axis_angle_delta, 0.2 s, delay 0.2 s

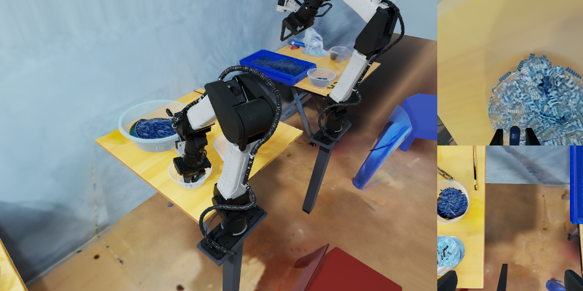R 274 -350 328, 50 1 -87, 2 -100 0, 94. L 215 272 24, 15 9 -99, -35 -93 -13, 19. Camera -280 681 676, 52 -58 -62, -74 -67 0

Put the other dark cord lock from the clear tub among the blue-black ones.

right position: 0.0 0.0 0.0
left position: 0.1 -0.1 0.4; rotation: -0.34 -0.94 -0.02 1.4; gripper: 0.0
